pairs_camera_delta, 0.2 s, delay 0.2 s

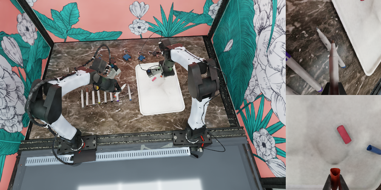R 126 -120 991, -9 36 93, -27 -91 33, 11. L -138 -29 938, 61 30 73, 76 6 -65, 11. Camera 888, -2 -47 -88

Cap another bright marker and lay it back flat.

R: position x=-68 y=-4 z=-23 rotation rx=+11.7 ry=-11.3 rz=-5.4 grip=-11 | L: position x=+16 y=-13 z=-13 rotation rx=+0.0 ry=+17.2 rz=+3.9 grip=-11
